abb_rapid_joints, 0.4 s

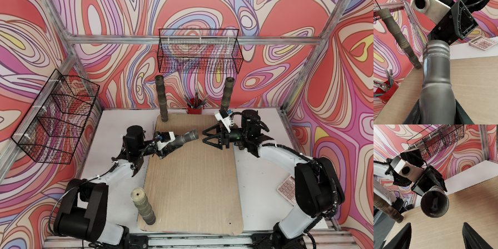R joints 18 98 62 16 -70 9, 345 -27 253, 2 99 -11, 88 -7 -47, 65. L joints -13 86 44 26 56 33, 343 83 226, 34 -93 -15, -90 -28 -33, 36. Camera -112 61 894, 63 -2 -78, -2 -100 1
T_ROB_R: MoveAbsJ [17.7,97.6,62.4,15.6,-70.3,9.2], vmax, fine, tool0;
T_ROB_R: g_MoveTo 65.4;
T_ROB_L: MoveAbsJ [-13.0,85.7,43.8,26.2,56.5,33.2], vmax, fine, tool0;
T_ROB_L: g_MoveTo 35.7;

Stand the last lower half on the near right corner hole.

T_ROB_R: MoveAbsJ [23.5,99.9,64.6,18.9,-64.1,12.9], vmax, fine, tool0;
T_ROB_R: g_MoveTo 65.7;
T_ROB_L: g_MoveTo 29.6;
